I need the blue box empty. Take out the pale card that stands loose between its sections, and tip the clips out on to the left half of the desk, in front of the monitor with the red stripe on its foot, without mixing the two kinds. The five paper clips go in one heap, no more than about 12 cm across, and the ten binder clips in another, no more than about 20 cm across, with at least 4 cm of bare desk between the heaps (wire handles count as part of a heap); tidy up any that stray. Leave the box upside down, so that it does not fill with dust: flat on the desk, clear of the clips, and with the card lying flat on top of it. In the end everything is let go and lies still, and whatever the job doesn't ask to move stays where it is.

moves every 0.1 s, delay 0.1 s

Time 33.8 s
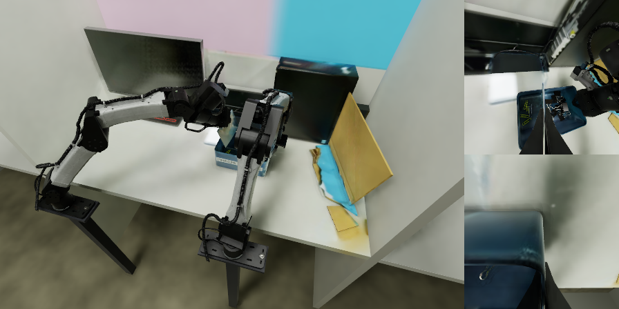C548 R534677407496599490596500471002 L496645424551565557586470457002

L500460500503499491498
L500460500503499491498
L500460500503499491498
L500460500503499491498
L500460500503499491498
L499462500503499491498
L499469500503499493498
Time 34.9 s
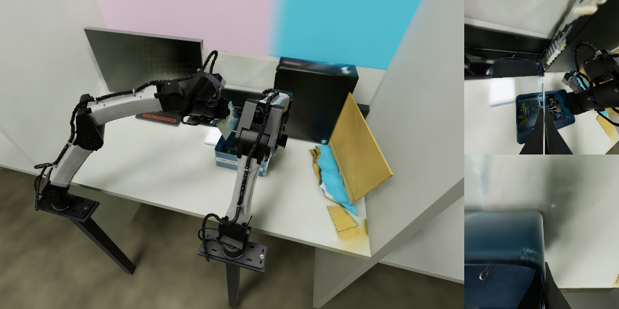C548 R534677407496599490596500471002 L495635424555560558583466457002

L502498501
L502498501
L502498501
L502498501
L502498501
L502498501
L502498501
L502498501
L502498501
L502498501
L502498501
L502498501
L487499501501499500498
L472499501501499502498
L459498502500498503498
L470492505
R498489500 L471492506501498499498
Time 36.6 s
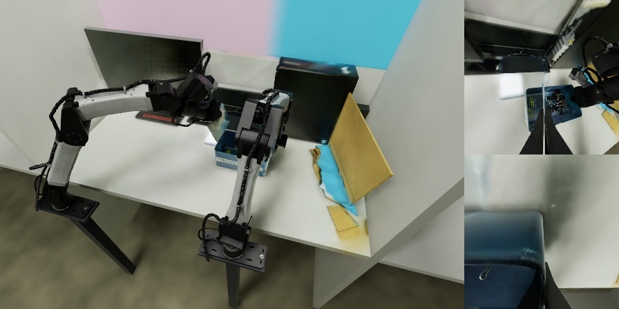C548 R534677407496599490596500471002 L486635423552563558585468458002

R496479499 L468501504500499502498
R495468499 L459510501499499505498
R496471498 L470508502499500504498
R487472499502500499498 L470504502500500503498
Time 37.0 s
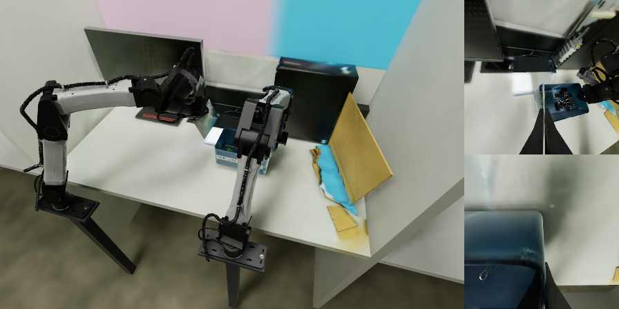C548 R534674408497599490596500471002 L474633424549563560587469461002

R478473499504500499498 L468505501499501504498
R472468502506500499498 L458510499499501506498
R477469501507501499498 L469508500499502505498
R472472502510502499498 L469508499499502505498
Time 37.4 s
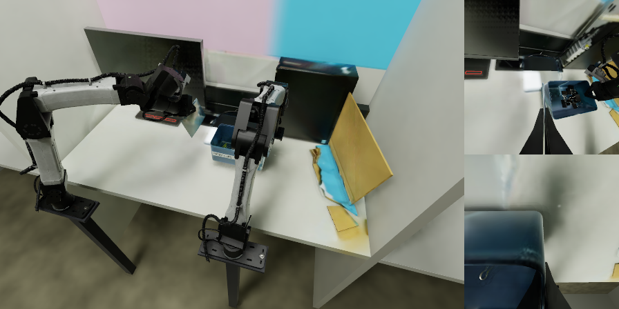C548 R530669409498600492596500473002 L463632424547564561588470464002

R465477505512503499498 L468510498498502506498
R456480510515502499498 L459515497497502508498
R464482513515502499498 L468513498497502507498
R467481518518503499498 L466513497497502508498
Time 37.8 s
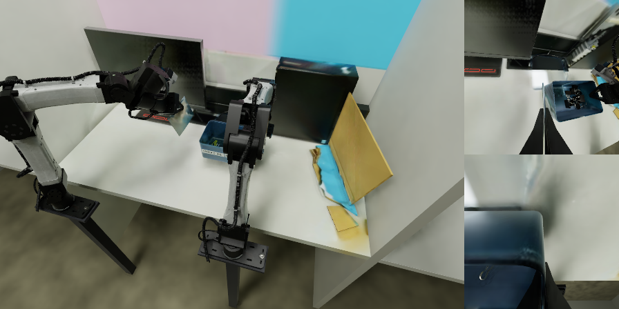C548 R519665409499600498596500474002 L452630425545565562589471465002

R467481521519504499498 L462516495497502510498
R462480523521504499498 L454521495496502512498
R468481522519503499498 L462520495496502511498
R468480523520504498498 L462519495495503510498
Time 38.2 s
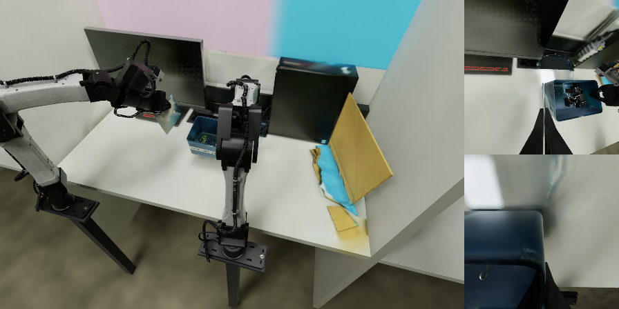C548 R507663411500600508596503474002 L441629425543566562590473467002

R469479524522505498498 L461521494495503511498
R465478526524505498498 L454523493494503512498
R472478524522504498498 L463521493495503511498
R472476527523505498498 L463520493495503511498
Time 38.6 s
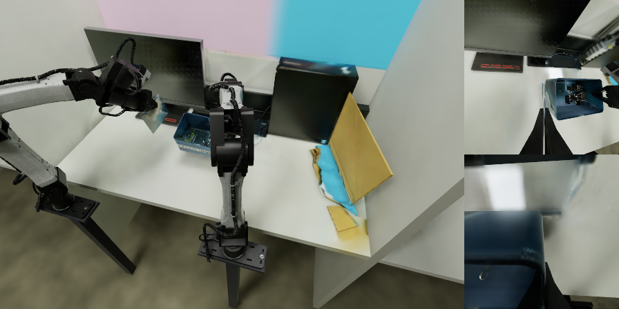C548 R495662414500598518597505475002 L429629426539567563592476469002

R471477530524506498498 L461522493494503511498
R467476531526507498498 L454524493493503512498
R473476529524506499498 L464522492494503511498
R472474530525506500498 L465521491494504511498
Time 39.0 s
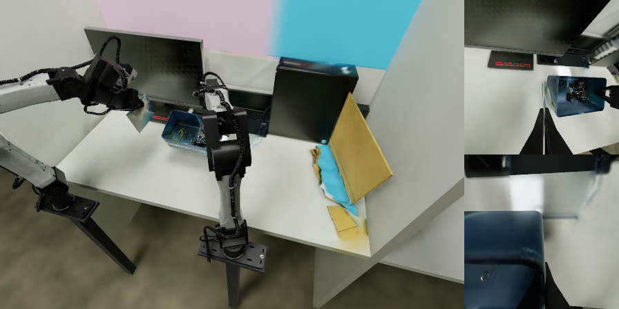C548 R483662417501596528597506476002 L417629426536569563593478471002

R472473533527508500498 L463523491493504511498
R466472535529508500498 L455524492492503512498
R471472532526507501498 L464522491493504511498
R470472534527507503498 L466521490493505510498
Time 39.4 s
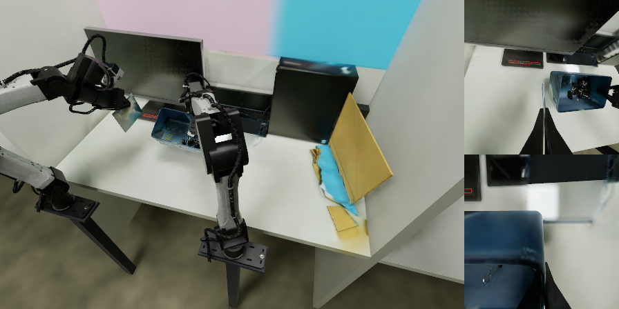C548 R473662420502592539597508476002 L405628426532571563595482473002

R470475537527509503498 L465524490492505511498
R465478539528509503498 L457525491491504511498
R470480535525508503498 L467523490492504510498
R468483536525508504498 L468522488491505510498
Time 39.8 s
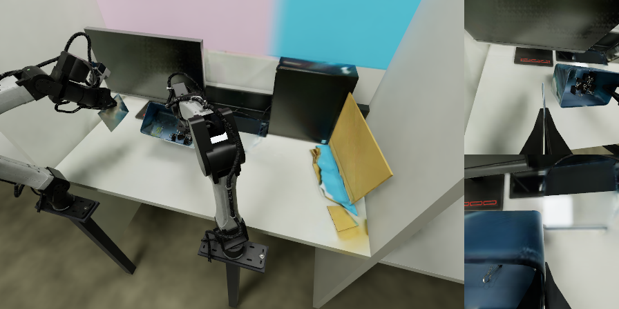C548 R462660424502586551596512476002 L392628426527572564596486475002

R468483537526509504498 L467523488491506510498
R462483539528510505498 L459523490490505510498
R468481535525509505498 L470523489491505508498
R469479534526509506498 L472522488490507508498
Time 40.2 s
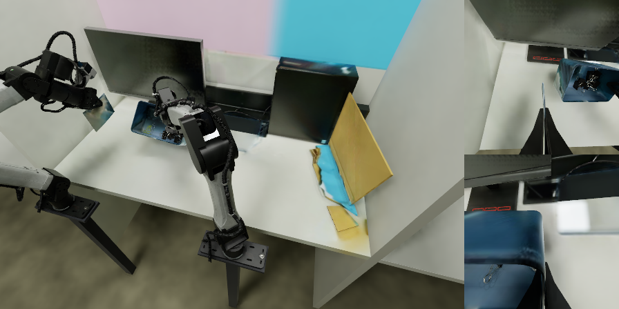C548 R451663428502580560596514477002 L380628426521574564597491479002

R470475536528510506498 L470523488490507508498
R466472538531511506498 L461522490490506508498
R471471534528510506498 L474521488490507506498
R473469532528510507498 L478521488490509505498
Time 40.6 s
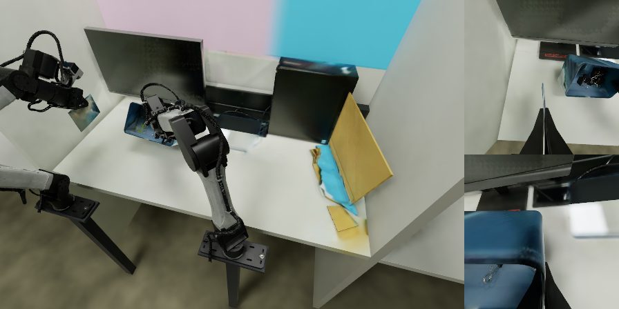C548 R442667431504574568596515477002 L367629426515576563598496482002

R475465533530510507498 L475521489490509505498
R473464535533511508498 L466519490490507504498
R477464530530510508498 L478517490491507503498
R476467527532511507498 L496515490492510501498
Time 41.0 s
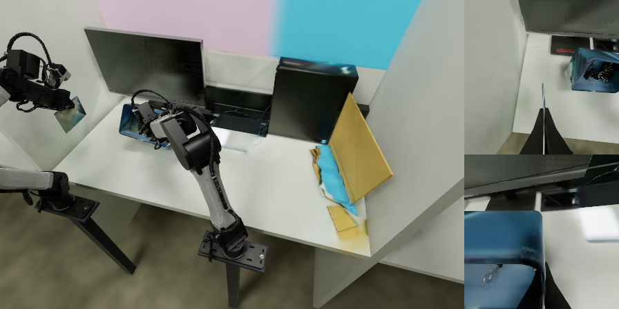C548 R435669434506565576596516478002 L354630425509579561599501484002

R476469525535512506498 L509513492493511499498
R476473524538513504498 L511513493493509498498
R476478520539513503498 L509512494493507498498
R482479516538514502498 L508512494493505498498
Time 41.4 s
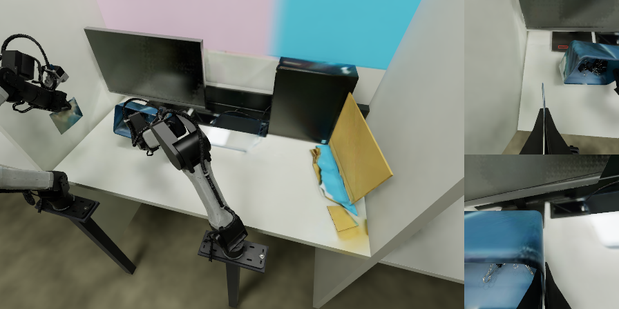C548 R427672438509549586596518479002 L353631425510579560598503480002

R487477513536514502498 L508512494493505498498
R494481509531513501498 L508512495493505498498
R497484506525512500498 L508512495493505498498
R500487504520510498498 L508511495493505498498
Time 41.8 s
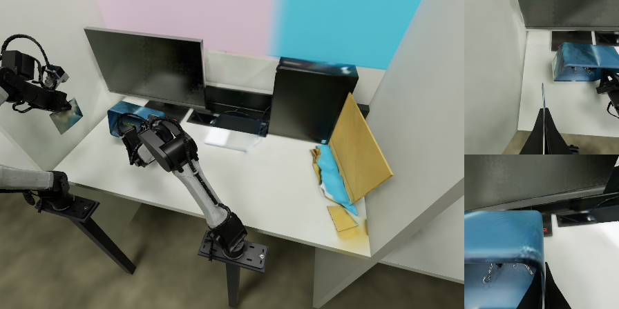C548 R420674440515527595596517480002 L353631424510580560598503479002

R501489503515508497498 L508511495493504498498
R501491503512507496498 L507511495493504498498
R501493503509507495498 L507511495494504498498
R501496502507506494498 L507511496494504498498
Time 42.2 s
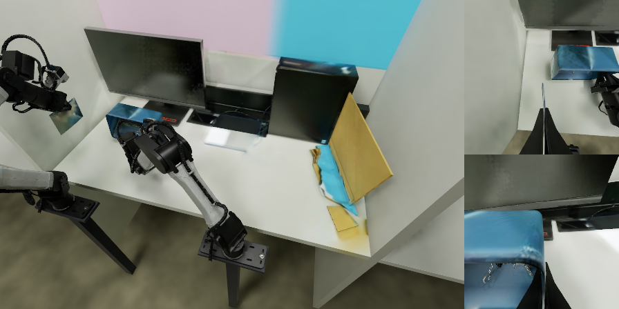C548 R419675441519516597597510479002 L353631424510580559598503479002

R500498501506506493498 L507511495494504498498
R500500501505505493498 L507511495494504498498
R500502501504505493498 L507511496494504498498
R502502500504505496498 L507511496494504498498
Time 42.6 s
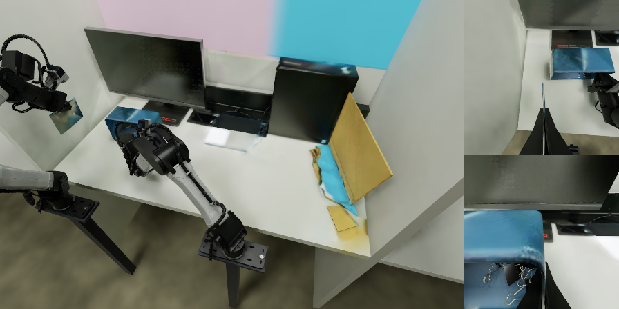C548 R417676442521512597598500479002 L353631424510580559598503479002

R504502499503505498498 L507511495494504498498
R505501498502505498498 L507511496494504498498
R505501498502505498518 L507511496494504498498
R505501498502505498518 L506511495494504498498
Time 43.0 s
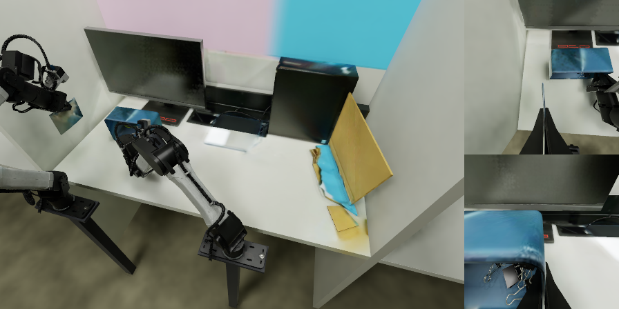C548 R417676442521511597598500479004 L353631424510580559598503479002

R505501498502505498513 L507511496494504498498
R505500498503505500500 L507511496494504498498
R505500498503505500500 L507511495494504498498
R504500498503505501500 L507511496494504498498
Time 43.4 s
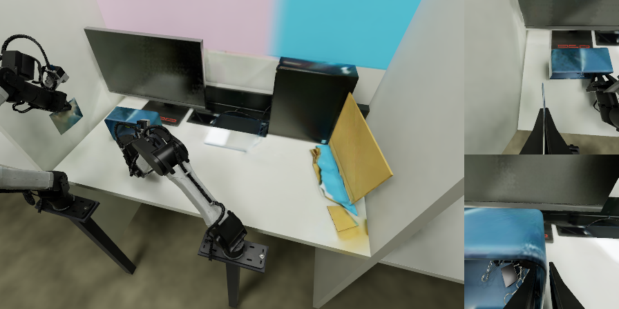C548 R417676442521511597598497479019 L353631424510580559598503479002

R504500497495505503508 L507511496494504498498
R504500496487505506508 L507511495494504498498
R503498495481505508511 L507511495494504498498
R502487495480504511507 L507511495494504498498
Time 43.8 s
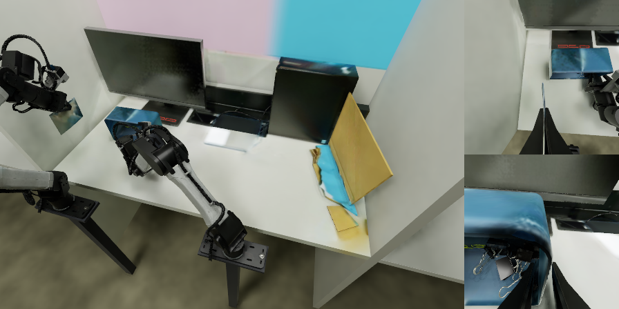C548 R417682441523521595597493478028 L353631424510580559598503479002

R501480496481504512500 L507511496494504498498
R503483494480504511500 L507511495494504498498
R505490493480504509500 L506511496494504498498
R509494493479504508500 L506511496494504498498
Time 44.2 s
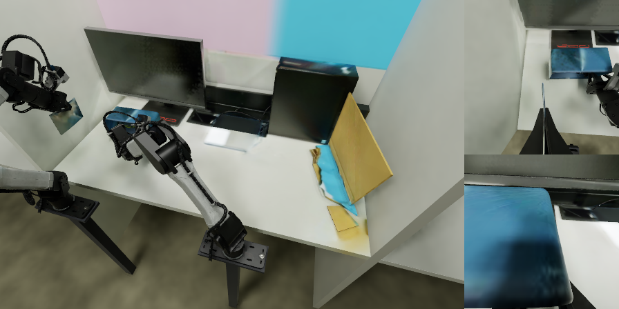C548 R414680440521543588598496479032 L353631424511580559598503479002

R510492494480504507500 L506510496494504498498
R508491494481504507500 L506510497494504498498
R506491494481504507500 L506510497495503498498
R506496493481503506500 L506509497495503498498
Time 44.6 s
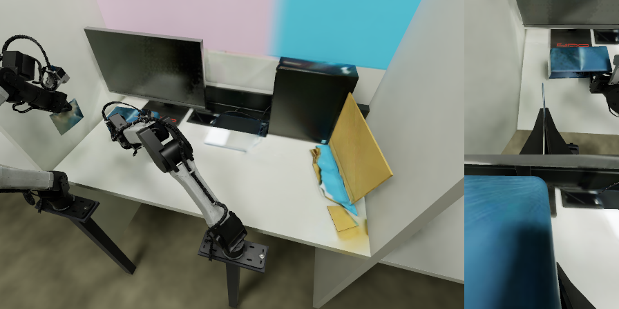C548 R415679439518562576598498478032 L353632424511580558598502478002

R507502494486503503500 L506509497495503498498
R509511495490503500500 L505509497495503498498
R509516497495503498500 L505509497495503498498
R507513501498503498500 L505509497495503498498
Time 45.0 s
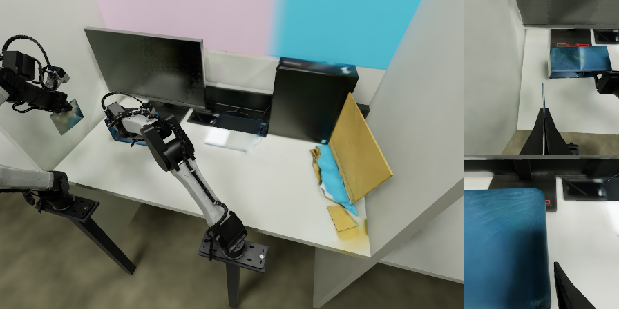C548 R415676437515573566598500478032 L353632424511580558598502478002

R506508504500503498500 L506509497495503498498
R505506505501503498500 L506509497495503498498
R505505506502503499500 L505508497496503499498
R504503506503503499500 L504507497496502499498
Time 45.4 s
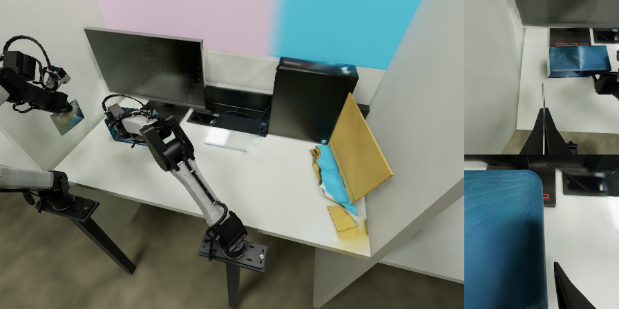C548 R415677436516575564598498478032 L354632424512581557597501477002

R504503507503503499500 L504507497496502499498
R504503507503503499500 L503507497496502499498
R504503507503503499500 L503507498496502499498
R504503507503503499500 L503507498497502499498
R504502507503503499500 L504506498497502499498
R504502506503503499500 L504506498497502499498
R503499506503503500500 L504506498497502499498
R502497506504502500500 L503506498497502499498
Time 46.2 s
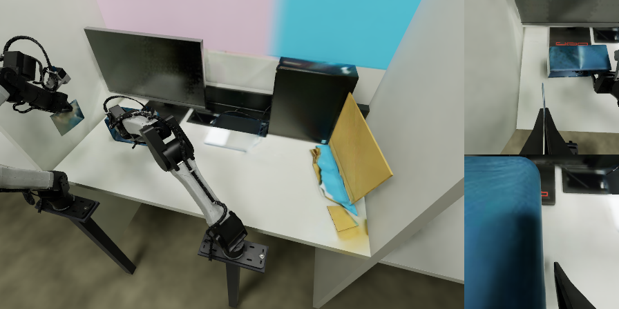C548 R416679436516576563597498477032 L354632424512581557597501477002

R502497506504502500500 L503506498497502499498
R502496506504502499500 L503506498497502499498
R502497506504502499500 L503506498497502499498
R502496506504502500500 L503506498497502499498
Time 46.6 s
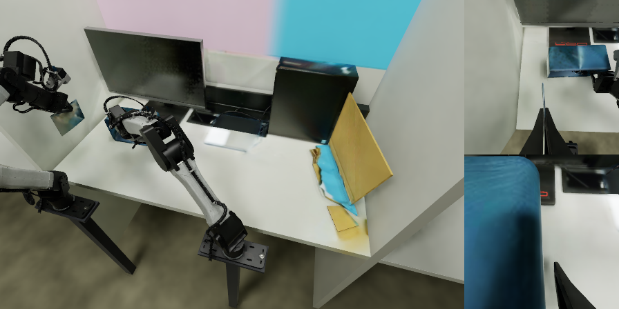C548 R416679436516576563597498477032 L354632424513581557597501477002

R502496506504502500500 L502506498497501499498
R502496506504502499500 L502506498497501499498
R502497506504502499500 L502506498497501499498
R502496506504502500500 L502506498497501499498
R502496506504502500500 L503506498497501499498
R502497506504502499500 L503506498497501499498
R502497506504502499500 L502506498497501499498
R502497506504502499500 L501505498
R502496506504502500500 L501505498
R502496506504502500500 L502505498
R502497505503502500500 L502505498
R502497505503502500500 L502504499
R502496505504502500467 L501504499
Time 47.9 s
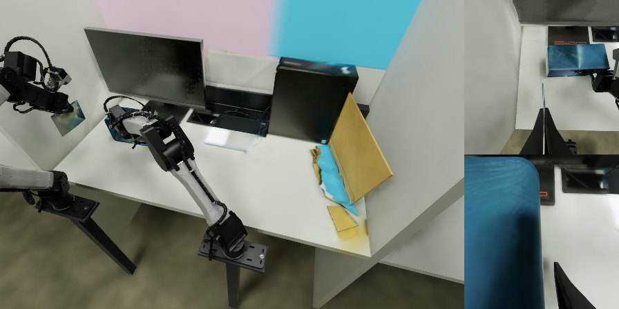C548 R416679436517576563597498477032 L354633424514582556597500476002

R501497505503502499467 L501504499
R501497505503502499488 L501504499
R503497504503501499500 L502504498
R504497503503501498500 L502504498
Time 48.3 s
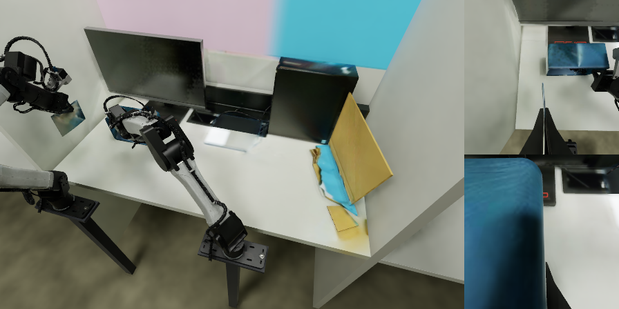C548 R415679436516575564597499476002 L354633424514582556597500476002

R504497503502501498500 L502504498
R503496499510501496498 L501504498
R502495496517501495498 L501504498
R503493493522501494498 L501504499
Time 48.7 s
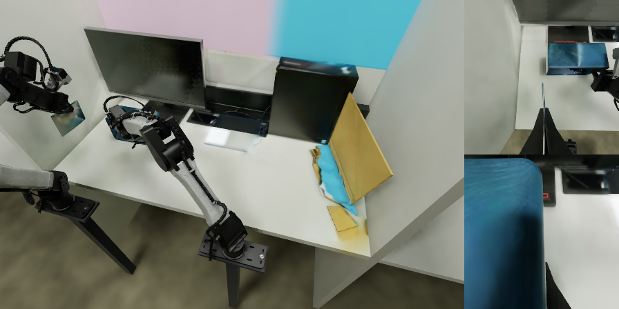C548 R415679436516573566597500476002 L354633424514582556597500476002

R503492493524502494498 L501504499
R503492494522502494498 L501504499
R503492495521502494498 L501504499
R503492496519501495498 L501504499
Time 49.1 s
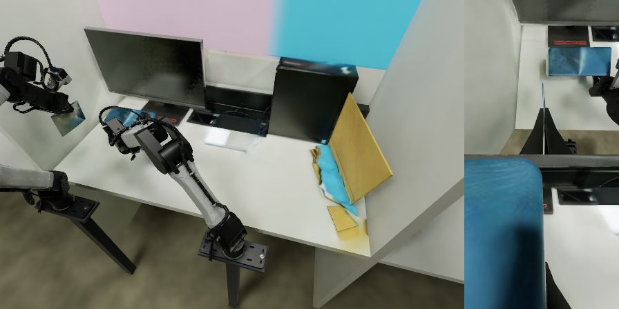C548 R415679434520556580597500476002 L354633424514582556597500476002

R502492496517501496498 L501504499
R503491497516501496498 L501504499
R503491497516501496498 L500503499
R503490497517501496498 L500503499
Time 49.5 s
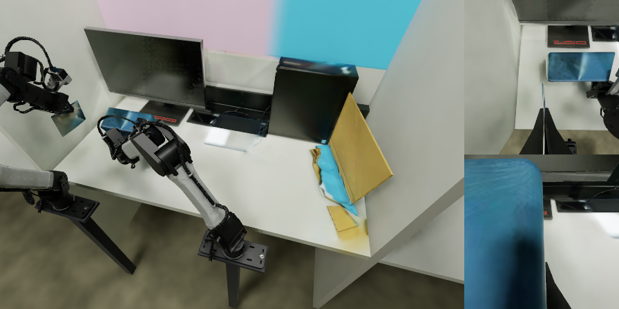C548 R415679433522542588597500476002 L354633424514582555597500476002

R503489498517501496498 L500502499
R503488499516502496498 L501502499
R503487501516503496498 L500502499
R503486502514503497498 L500502499
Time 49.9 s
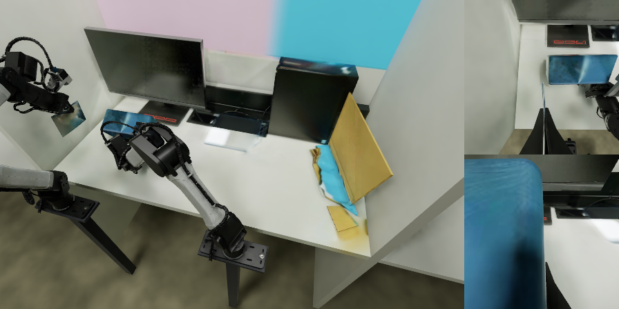C548 R415679433522531593597499477002 L355633423514582555597499476002

R503486501513503498498 L500502499
R503486501512503498498 L500502499
R503486501512503499498 L500502499
R504486502512503500498 L500502499
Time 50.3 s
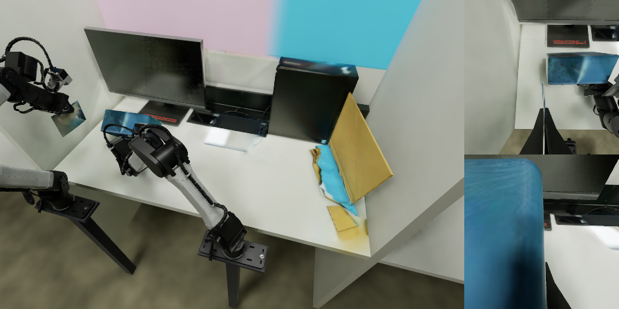C548 R415678434523522595597497477002 L355633423514582555597499476002

R505485502512503501498 L500502499
R505484502511502501498 L500502499
R504483502511502502498 L500502499
R505481503509502503498 L500502499
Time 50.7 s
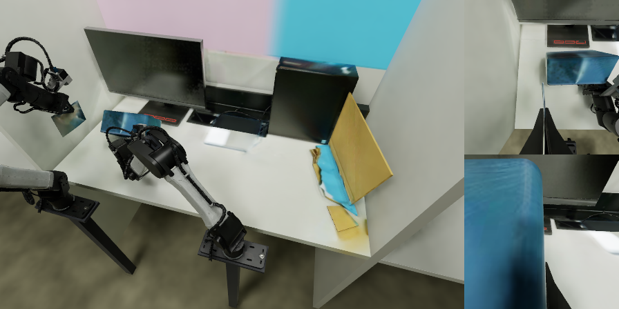C548 R415678435523515596597495478002 L355633423514582555597499476002

R506480505508503504498 L500502499
R507477506508503504498 L500502499
R506476507508502505498 L500502499
R505471507507502506498 L500502499
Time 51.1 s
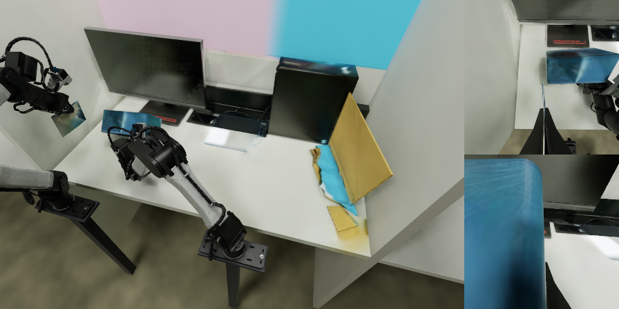C548 R416676437523512596597492477002 L355633423514582555597499476002

R503466507507502507498 L500502499
R501457506506501508498 L500502499
R500446506506501508498 L500502499
R509440506506497508498
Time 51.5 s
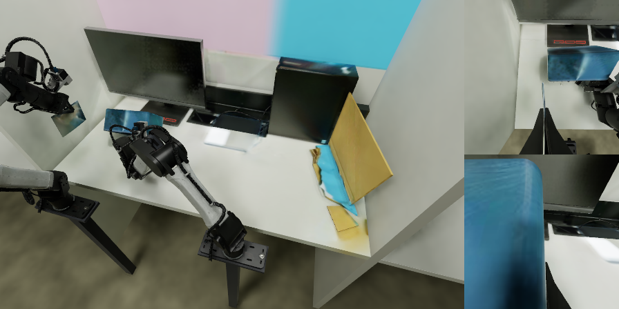C548 R417676438525512596597491476002 L355633423514582555597499476002

R518435506505494509498
R531441506506488510498
R537452506505485509498
R537463505505481509498
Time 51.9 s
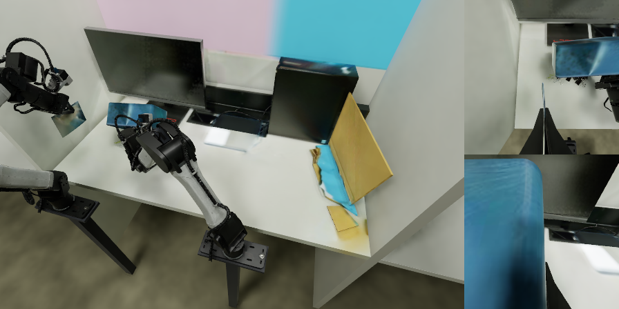C548 R426668440521515597597490480002 L355634423514583555597499476002

R532466506506478510498
R528462505508476511498
R523454505511475512498
R521451505513474513498
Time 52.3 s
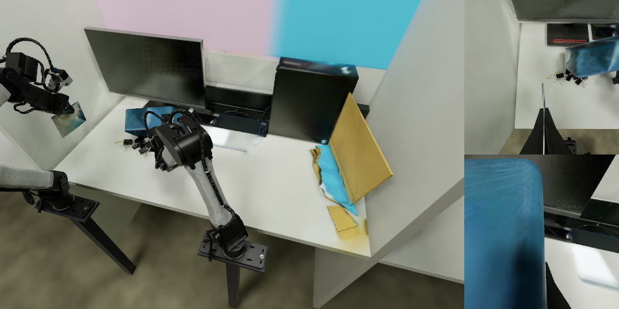C548 R443673441508525597599487495002 L355634423514583554597499475002

R520451504514472513498
R512452502514474512498
R511455501514471511498 L510509503502500500498
R511455500515468510498 L519519506503500500498
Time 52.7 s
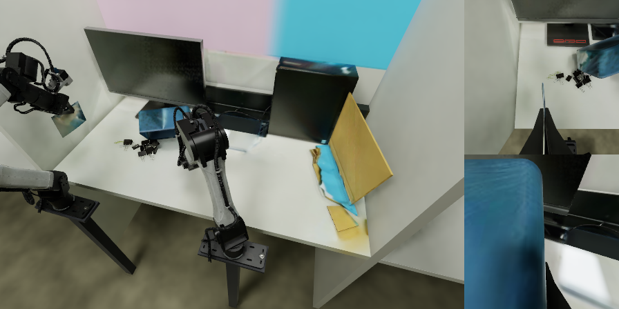C548 R457674443491529595599494511002 L355634423515583554597499475002

R513457498516464509498 L524524510505499499498
R517457498517463509498 L521518518510495500498
R514457496517462508498 L518513524513493499498
R509461493517460507498 L519512527514492499498
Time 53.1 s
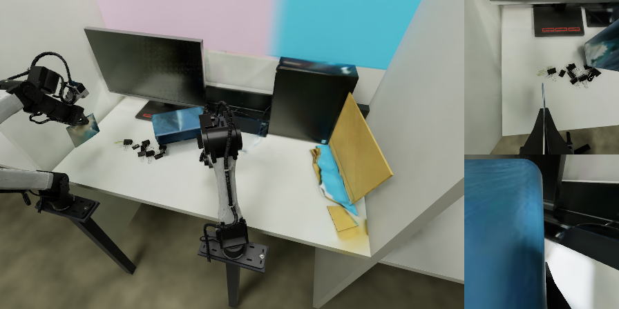C548 R471676445468529590595502532002 L365646421520585549595496468002

R503470492516461505498 L519511528515491498498
R501477493515464503498 L520511529515491498498
R495481493515470502498 L519509529515491498498
R490482492514475501498 L516506529514491498498
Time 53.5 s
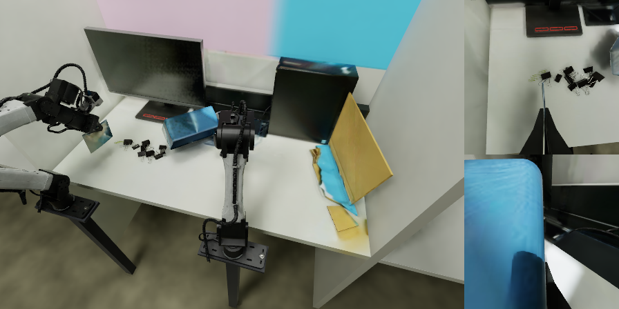C548 R480676446445524580583508555002 L373656423520583553595498467002

R488484492513480500498 L514502527513491497498
R488480494513485500498 L507495524512491497498
R489482496512489500498 L502490521511492498498
R492485498512491500498 L499488518510492498498
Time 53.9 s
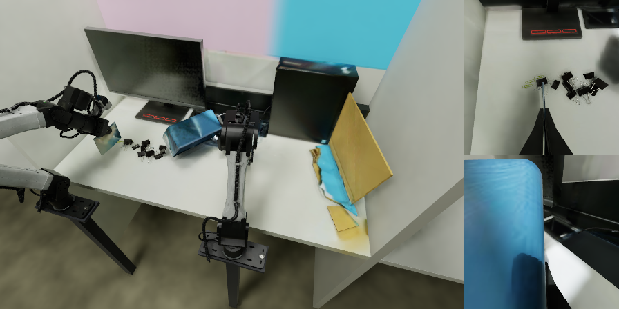C548 R479678444434522572575509565002 L378661426520580557595498469002

R493487499512493500498 L498489516508494499498
R494485500512494499498 L498491513507494499498
R495483500512494499498 L497491512506495500498
R495486499511494499498 L497492512506495500498
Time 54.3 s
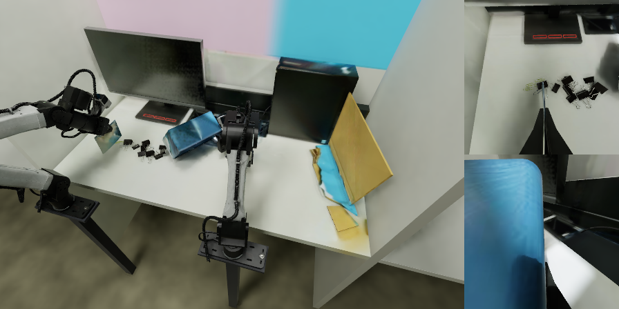C548 R479680444433520571574508567002 L378660428520578559596498471002

R495489499510495500498 L497492512506495500498
R495492499509495500498 L497492512506495500498
R495493499508495500498 L497492512506495500498
R495493498506496500498 L497492512506495500498
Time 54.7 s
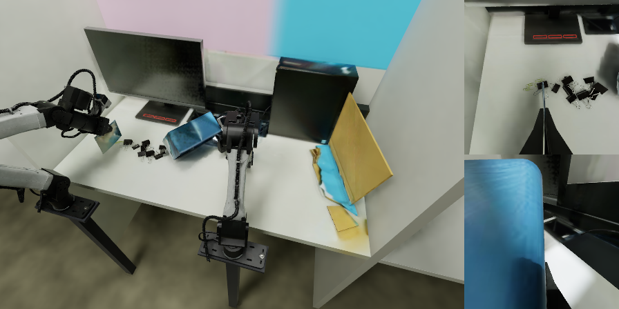C548 R478680444432518571573505568002 L378660428519578559596498471002

R496492497505496500498 L497492512506495500498
R496492497505496500498 L498493510505496499498
R496492497505496500498 L499494507504497499498
R496492497505496500498 L500496504502498499498
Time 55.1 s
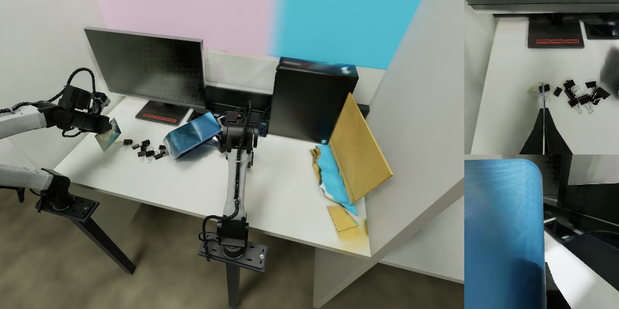C548 R478680445432517571573504569002 L377659430518576562596499474002

R496492497505496500498 L500498502
R496492497505496500498 L500498502
R496493497504496500498 L500498502
R496492497504497500498
